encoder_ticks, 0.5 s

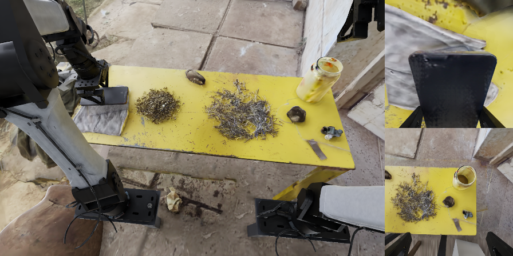R joints -12 76 98 -84 -6 -10, 275 -273 310, 48 1 -88, -1 -100 -2, 95. L joints 21 107 78 -62 1 -77, 316 348 62, -1 -2 -100, 99 14 -1, 69. Camera -75 13 542, 51 7 -86, 8 -100 -3
1907,2916,3163,1096,1977,1929,95,2287,3264,2933,1347,2058,1168,69

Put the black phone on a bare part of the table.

1907,2916,3163,1096,1977,1929,95,2197,3533,3304,1244,2058,1138,58
